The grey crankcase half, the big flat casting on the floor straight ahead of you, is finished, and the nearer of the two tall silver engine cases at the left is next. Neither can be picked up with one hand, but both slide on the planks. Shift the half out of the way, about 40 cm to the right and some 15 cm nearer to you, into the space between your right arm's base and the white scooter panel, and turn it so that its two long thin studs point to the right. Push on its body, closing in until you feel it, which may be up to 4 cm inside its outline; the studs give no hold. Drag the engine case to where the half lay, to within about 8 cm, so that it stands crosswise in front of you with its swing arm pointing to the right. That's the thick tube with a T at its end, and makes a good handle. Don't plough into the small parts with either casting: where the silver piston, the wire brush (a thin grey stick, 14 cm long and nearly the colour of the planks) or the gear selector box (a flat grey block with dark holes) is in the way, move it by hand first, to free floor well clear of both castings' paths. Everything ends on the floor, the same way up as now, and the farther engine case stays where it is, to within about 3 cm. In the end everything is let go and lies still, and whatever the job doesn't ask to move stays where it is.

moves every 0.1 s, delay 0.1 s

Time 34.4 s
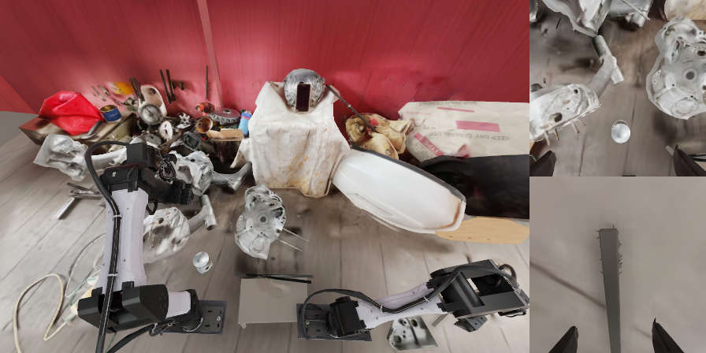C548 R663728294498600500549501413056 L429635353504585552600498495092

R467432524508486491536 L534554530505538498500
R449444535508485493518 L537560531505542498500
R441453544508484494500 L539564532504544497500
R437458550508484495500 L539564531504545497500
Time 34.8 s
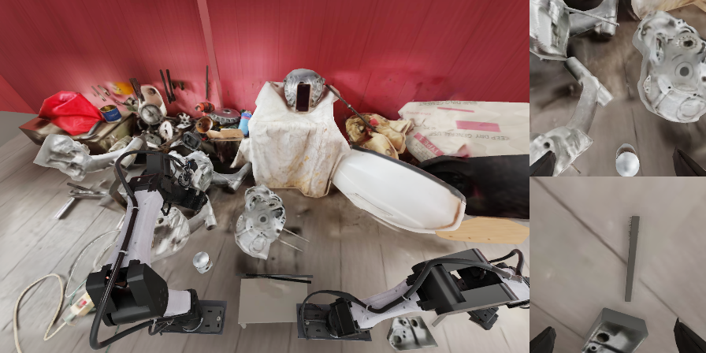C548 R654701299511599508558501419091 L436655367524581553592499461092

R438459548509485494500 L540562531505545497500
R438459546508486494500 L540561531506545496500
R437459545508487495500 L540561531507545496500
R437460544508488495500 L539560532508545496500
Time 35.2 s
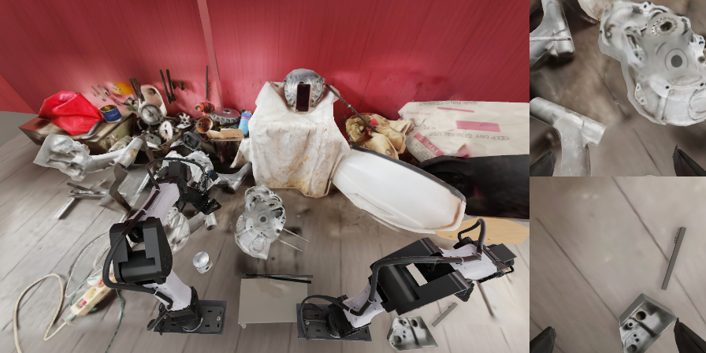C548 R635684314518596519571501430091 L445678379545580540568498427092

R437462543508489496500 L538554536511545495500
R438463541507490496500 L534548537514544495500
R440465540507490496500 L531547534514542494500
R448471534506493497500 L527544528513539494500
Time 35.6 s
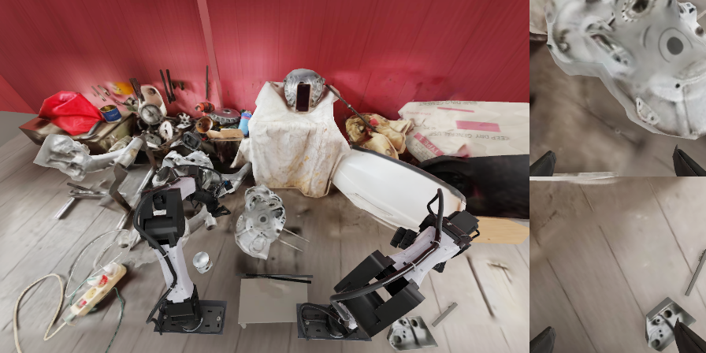C548 R614667329522592532581500442091 L454700391561577520533499406092

R458474528504495497500 L524542524512536494500
R473481519502498497500 L520539520512533494500
R484484514502500496500 L518537518512530494500
R493492506501501497500 L515527512511524495500
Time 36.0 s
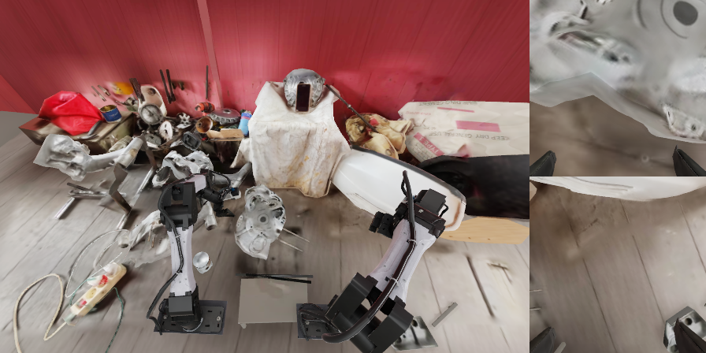C548 R600659338521590539586502449091 L459716399567574503501503400092

R497496503 L513519509509518495500
L510507505507512496500
L509502504505508496500
L509500501503505496500
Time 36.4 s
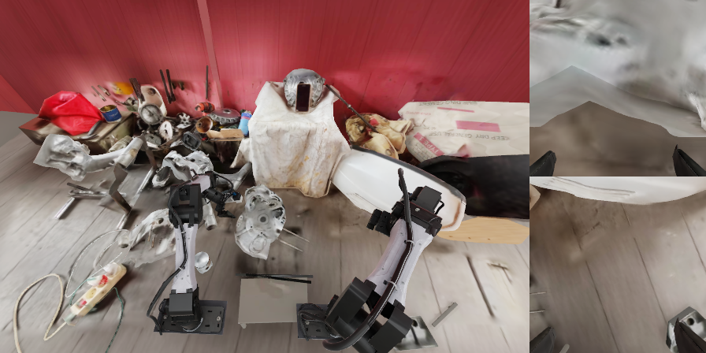C548 R599657338522589540586502448091 L461723402568573497486509401092

L508501500501503496500
L508502499500503496500
L508502499500502496500
L508502499500502496500
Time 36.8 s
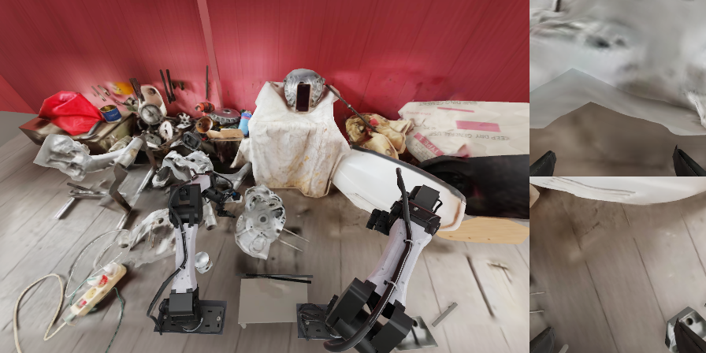C548 R598657339523589539586501449091 L461722402568573497483511402092

L508502499500502496500
L508502499500502496500
L508502499500502496500
L508502499500502496500
L508502499500502497500
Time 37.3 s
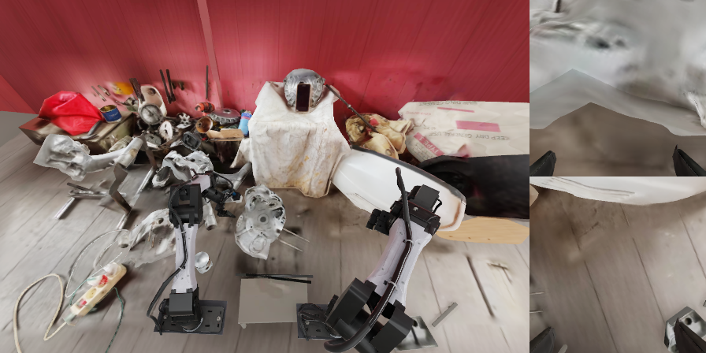C548 R598657339524589539586500448091 L461722402568573497483511402092

L507502500500502497500
L505500500
L503499501
L503499500
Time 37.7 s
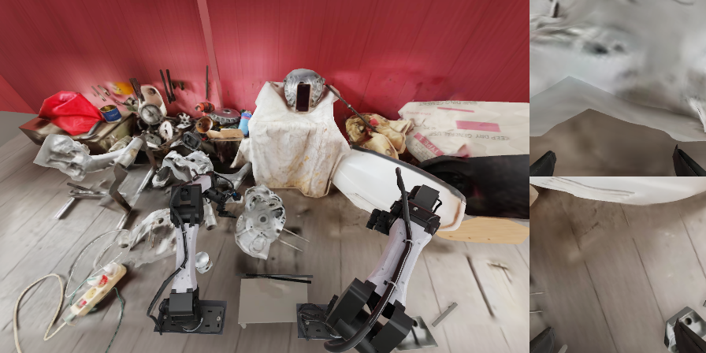C548 R598657339524589539586500448091 L462723402570572496482511402092

L502500500
L502500500
L502500500
L502500500
L502500500
L502500500
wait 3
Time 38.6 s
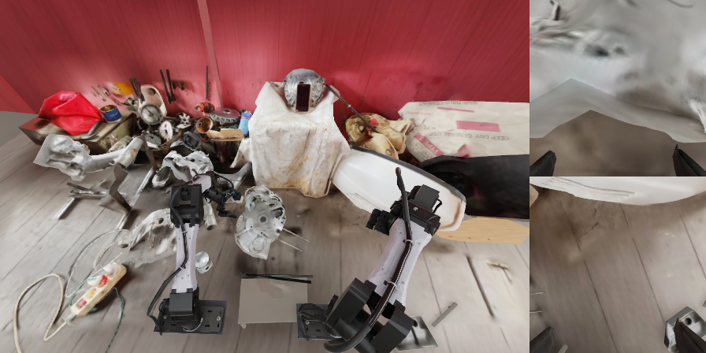C548 R598657339524589539586500448091 L463723402570571496482512402092

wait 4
L505501499
L511502498
L516502496
L519502493
L518499492498498500500
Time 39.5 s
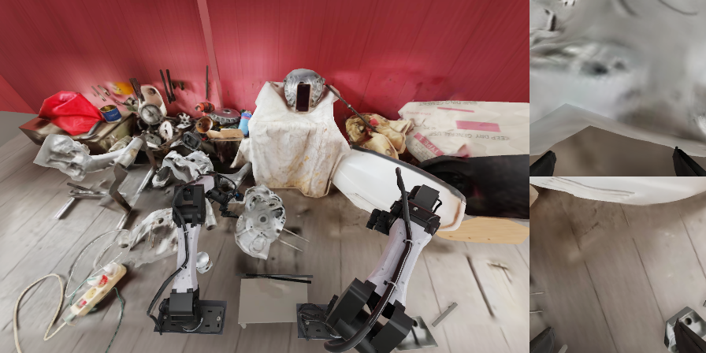C548 R598657339524589539586500448091 L467724402570571495480513403092

L517495495499497500500
L519490497499500500500
L527486497499505500500
L536485499500510499500
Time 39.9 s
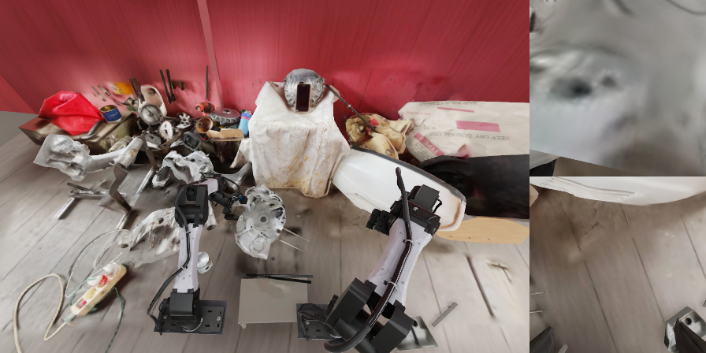C548 R598657339524589539586500448091 L469727401570572494480511403092

L543486499501514497500
L546493496500516496500
L546498492498515496500
L547500489496515497500
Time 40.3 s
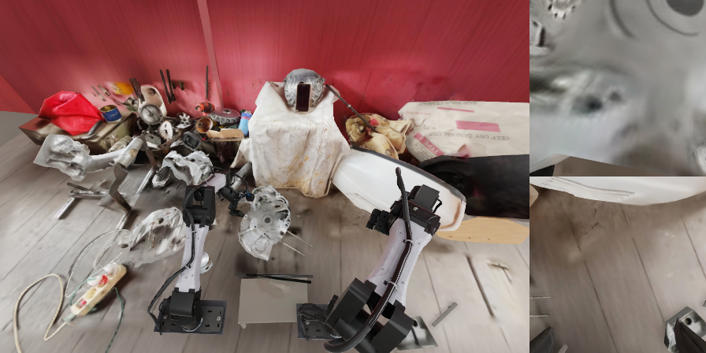C548 R598657339524589539586500448091 L478723402566574485468509406092

L548501487496515498500
L548502484498514497500
L547503482499513497500
L536502483499509497500
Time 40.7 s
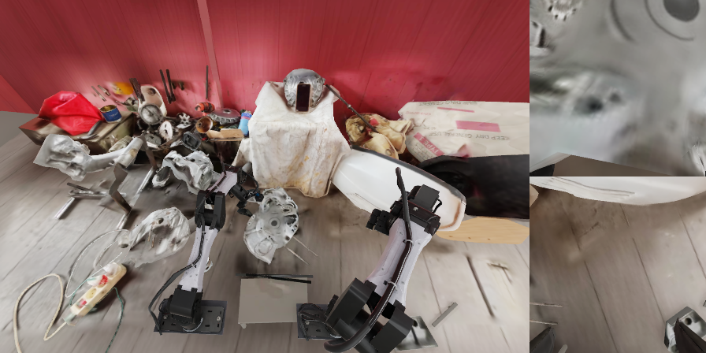C548 R598657339524589539586500448091 L489723400563574475456507411092

L531502482496505498500
L527502481493502499500
L526502480491500500500
L524502482492500500500
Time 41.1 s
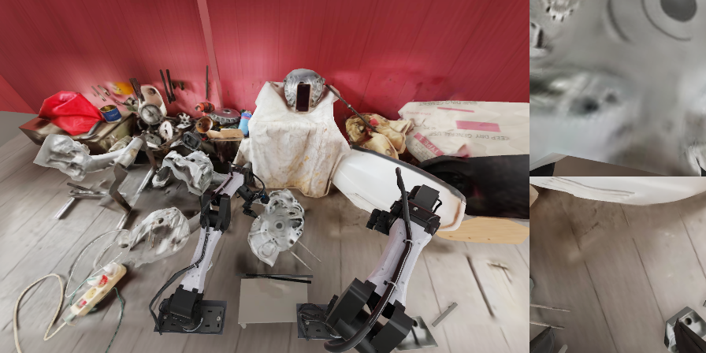C548 R598657339524589539586500448091 L495723398561574471451507413092

L525503481492500500500
L524503481493499499500
L523503482493499499500
L523499481493499499500
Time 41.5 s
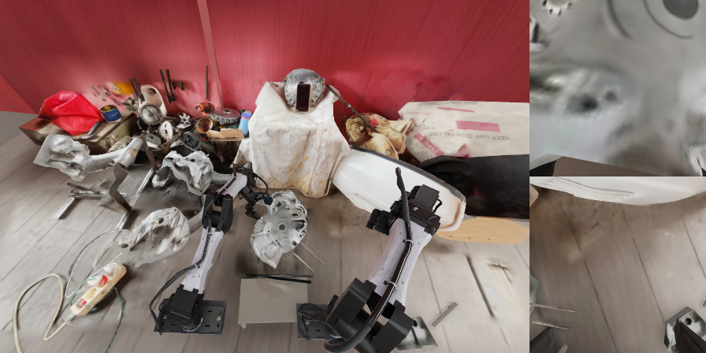C548 R598657339524589539586500448091 L498725396560574469451503413092

L524493484495499499500
L524492484495499498500
L523488486496500498500
L521485489497500498500
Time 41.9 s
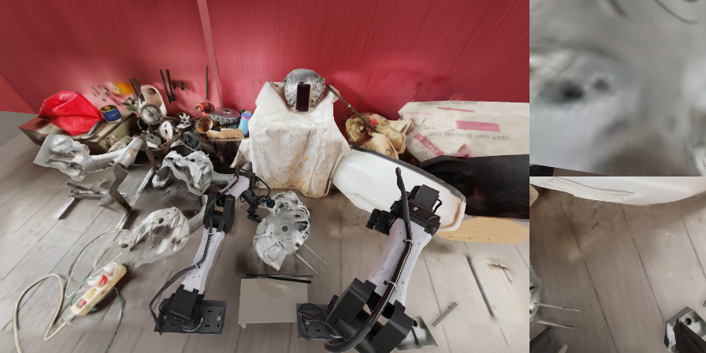C548 R598657339524589539586500448091 L500728393559574467453499412092

L519484491498500497500
L517484492499500497500
L517484492499500497500
L517484492499500497500
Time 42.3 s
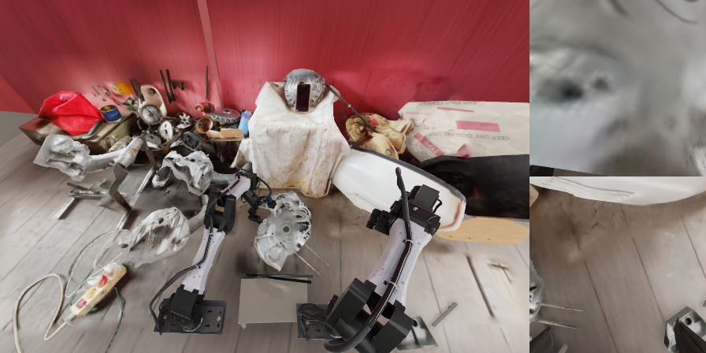C548 R598657339524589539586500448091 L501728393559573467453498412092

L516484492499500497500
L516484493499500497500
L516484493499500497500
L516484493499500497500
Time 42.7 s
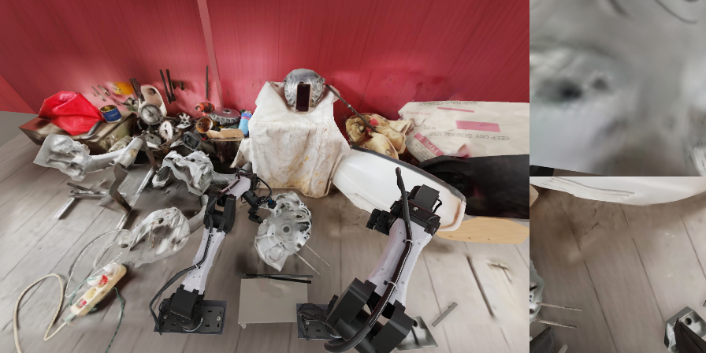C548 R598657339524589539586500448091 L501728392559573467453498412092

L519483490499500497500
L521481487499499497500
L529481483498500497500
L536481480498500497500
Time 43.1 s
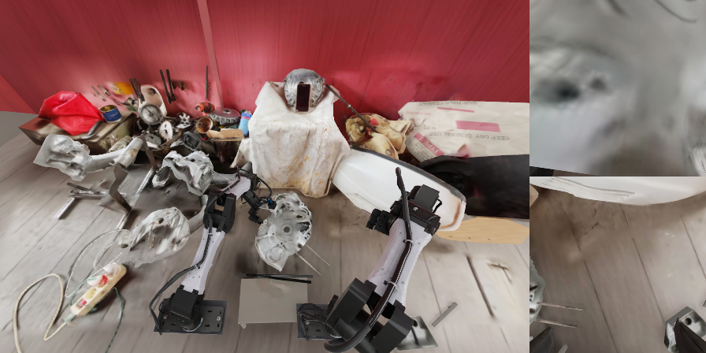C548 R598657339524589539586500448091 L502728392559574468454498411092

L544482477498501497500
L549481474498501497500
L551481472497502496500
L550481472497501497500
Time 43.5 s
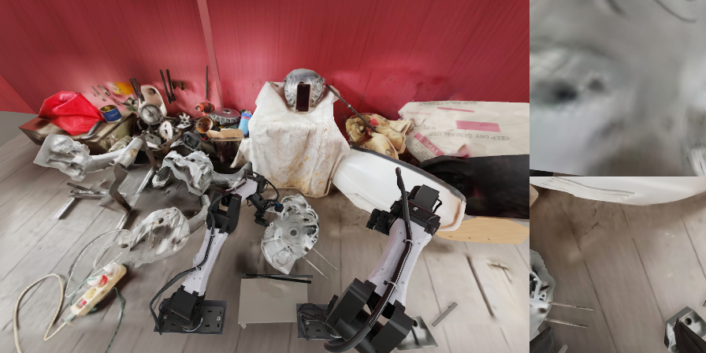C548 R598657339524589539586500448091 L510728387558574467452498412092

L548482473497501497500
L547481473497500497500
L546481473497500496500
L546480472497499496500
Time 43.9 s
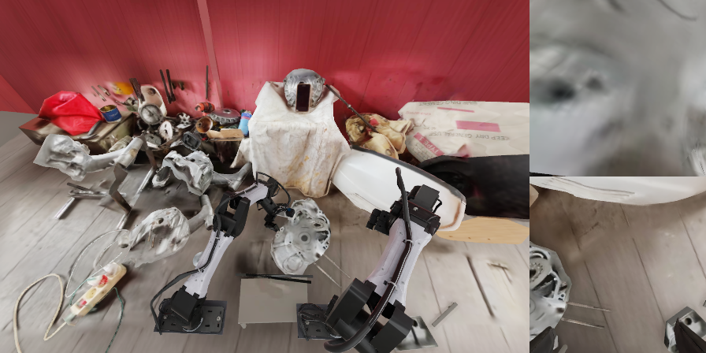C548 R598657339524589539586500448091 L522728381557575466450498413092

L546479472497499496500
L547479471497499497500
L546478469497498496500
L545478469497496496500
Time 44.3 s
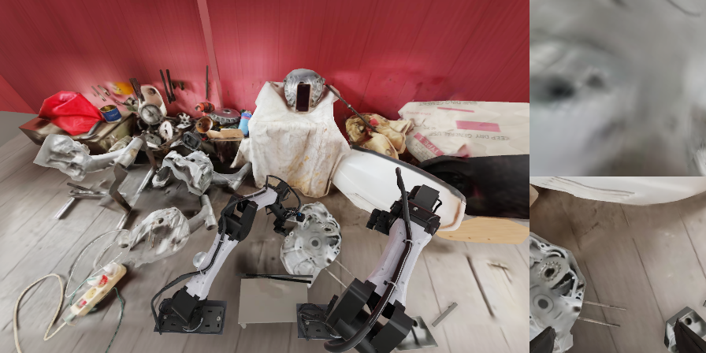C548 R598657339524589539586500448091 L532729376557575466451498413092

L539477467497490496500
L534476465497485497500
L531476464495481498500
L530477464494479499500
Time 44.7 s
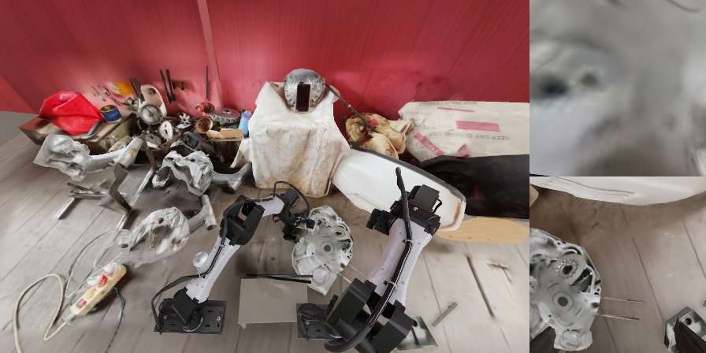C548 R598657339524589539586500448091 L542729368562574473458502409092

L530479466493478500500
L529481468494477500500
L531482474494476500500
L532482480495475500500
